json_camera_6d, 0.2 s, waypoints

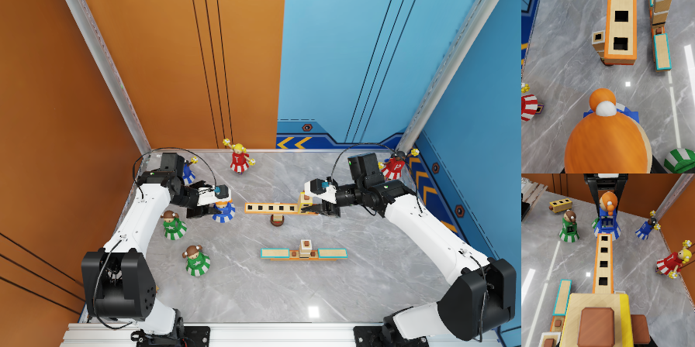R 128 80 765, -85 18 50, 3 -92 39, 43. L -131 98 821, 64 29 71, 3 92 -40, 40. Camera 883, 0 -64 -77
{"right": {"position": [0.128, 0.080, 0.765], "rotation": [-0.530, -0.350, -0.772, 0.034, -0.919, 0.393], "gripper": 0.043}, "left": {"position": [-0.131, 0.098, 0.821], "rotation": [0.771, -0.276, -0.574, 0.029, 0.915, -0.401], "gripper": 0.040}}

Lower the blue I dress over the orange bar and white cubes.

{"right": {"position": [0.128, 0.085, 0.752], "rotation": [-0.499, -0.346, -0.794, 0.003, -0.917, 0.398], "gripper": 0.000}, "left": {"position": [-0.110, 0.111, 0.805], "rotation": [0.718, -0.298, -0.629, 0.011, 0.909, -0.417], "gripper": 0.000}}
